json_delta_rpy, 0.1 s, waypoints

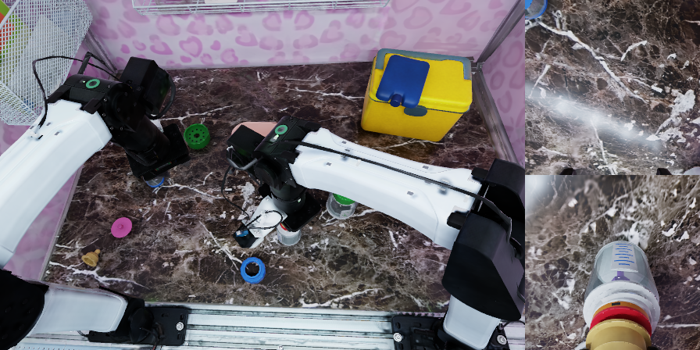R 203 -9 119, -3 -3 -100, 76 65 -4, 30. L 288 224 174, 15 -4 -99, 45 -89 10, 44. Camera -4 -8 699, 46 9 -88, 4 -100 -8

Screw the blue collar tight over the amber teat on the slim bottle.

{"right": {"position": {"x": 0.8, "y": 1.2, "z": -8.4}, "rotation": {"roll": 0.2, "pitch": -0.2, "yaw": 0.3}, "grip": 0.26}, "left": {"position": {"x": -0.1, "y": 0.1, "z": 0.0}, "rotation": {"roll": 0.0, "pitch": 0.0, "yaw": -0.6}, "grip": 0.49}}
